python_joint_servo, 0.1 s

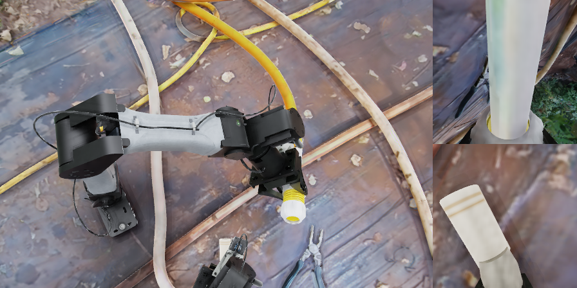R joints 28 56 18 -31 -6 -10, 160 -90 21, 27 26 -92, 64 -77 -3, 25. L joints -16 96 62 -21 35 -89, 364 -10 132, 30 -68 -67, 78 -23 58, 47. Camera 150 -75 1003, 13 25 -96, 89 -45 0
right.servo_j([0.483, 0.971, 0.315, -0.538, -0.108, -0.178])
right.gripper.move(0.025)
left.servo_j([-0.281, 1.678, 1.086, -0.366, 0.612, -1.559])
left.gripper.move(0.047)

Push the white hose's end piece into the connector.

right.servo_j([0.369, 0.922, 0.436, -0.702, -0.196, -0.221])
right.gripper.move(0.000)
left.servo_j([-0.292, 1.623, 1.037, -0.396, 0.557, -1.514])
left.gripper.move(0.000)
